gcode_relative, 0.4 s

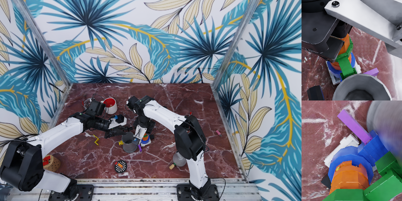R 279 -42 108, -4 1 -100, 39 92 -1, 47. L 258 61 159, 0 -82 -57, -100 0 0, 23. Camera -109 -65 883, 62 -1 -78, 0 -100 1

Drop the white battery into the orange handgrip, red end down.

T1 G91 G1 X-0.8 Y1.2 Z0.1 A0.0 B0.0 C0.0 S62.4
T2 G91 G1 X0.0 Y0.0 Z0.0 A0.0 B0.0 C0.0 S23.5
